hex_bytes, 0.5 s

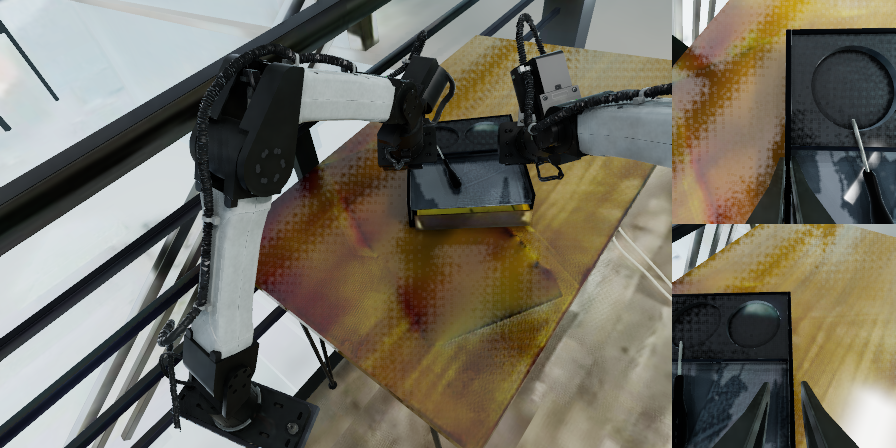R 237 476 591, 8 67 74, 99 2 -12, 30. L 42 505 631, 5 85 52, 99 2 -12, 6. Camera 572, -14 71 69, 98 20 0

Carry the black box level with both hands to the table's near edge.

7B48028C27FA7F2810AEE800800800800800800FFF
